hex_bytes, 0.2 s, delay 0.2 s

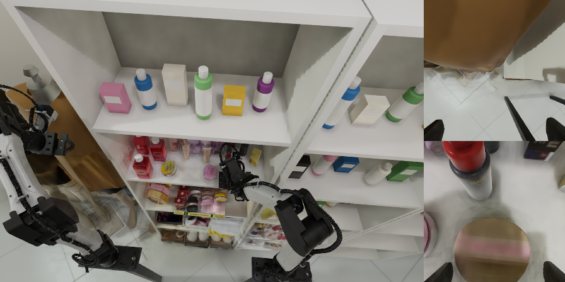R 114 915 442, 1 82 57, 100 -1 -1, 83. L -493 653 426, 6 88 47, 100 -2 -9, 94. Camera 1315, 2 82 57, 100 -2 0

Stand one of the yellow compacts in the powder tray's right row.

8137F88438008008001D7800800800800800800000
